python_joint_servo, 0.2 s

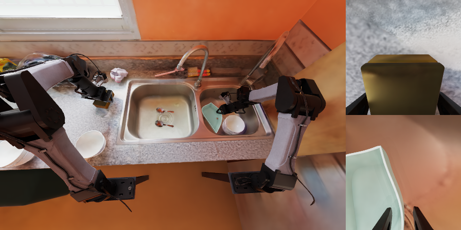R joints -11 146 81 -19 -27 -27, 431 -312 23, 19 43 -88, 33 -88 -36, 31. L joints 15 126 99 -56 4 27, 433 420 204, 11 -4 -99, -21 -98 1, 92. Camera 62 56 741, 44 -4 -90, -4 -100 2
right.servo_j([-0.193, 2.543, 1.422, -0.326, -0.465, -0.471])
right.gripper.move(0.031)
left.servo_j([0.266, 2.193, 1.723, -0.984, 0.077, 0.475])
left.gripper.move(0.092)

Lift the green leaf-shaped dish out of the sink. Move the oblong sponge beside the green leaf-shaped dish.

right.servo_j([-0.193, 2.543, 1.422, -0.326, -0.467, -0.470])
right.gripper.move(0.026)
left.gripper.move(0.088)
